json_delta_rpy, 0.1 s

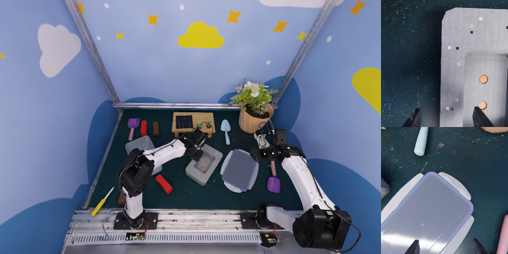R 287 -302 163, 49 8 -87, 17 -99 1, 48. L 319 13 83, 31 -24 -92, -56 -83 3, 49. Camera -121 65 880, 63 -2 -78, -1 -100 2

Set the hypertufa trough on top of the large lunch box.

{"left": {"position": {"x": -0.1, "y": -0.3, "z": 0.2}}}
